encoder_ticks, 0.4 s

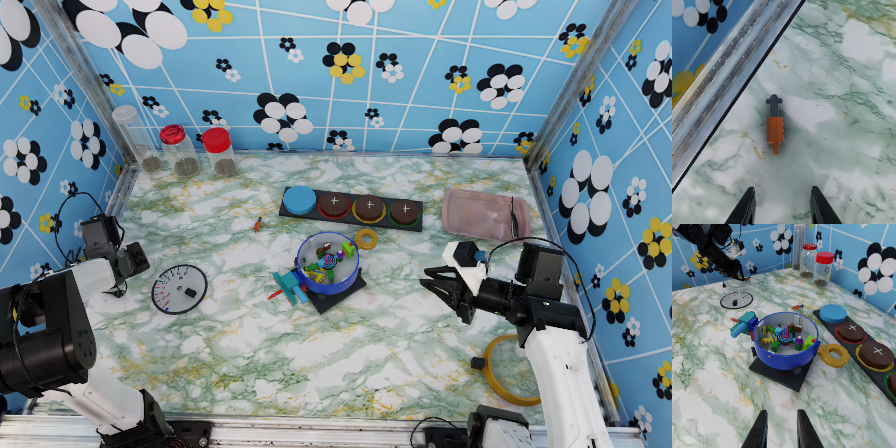R joints -10 57 41 -35 -65 -48, 250 -197 214, 44 83 -33, 88 -47 0, 19. L joints 20 96 46 -2 -7 -9, 366 461 35, 52 32 -80, 52 -85 0, 35. Camera -93 -31 884, 56 1 -83, 2 -100 1
1930,2699,2518,1654,1311,1504,19,2279,3144,2574,2022,1973,1947,35

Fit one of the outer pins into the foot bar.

1929,2699,2517,1654,1311,1504,18,2283,3146,2580,2047,1965,1941,35
